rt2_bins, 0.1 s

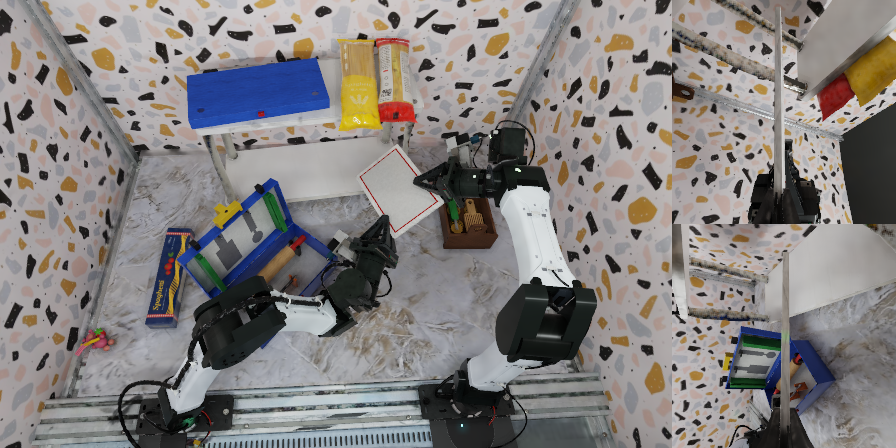R 396 -218 276, 44 76 -47, 0 -53 -85, 5. L 332 -142 228, 90 -37 23, 0 53 85, 5. Camera -121 -12 949, 53 -3 -85, -5 -100 0

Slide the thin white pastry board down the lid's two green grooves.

0 128 128 128 128 128 128 255 128 128 128 127 129 128 255
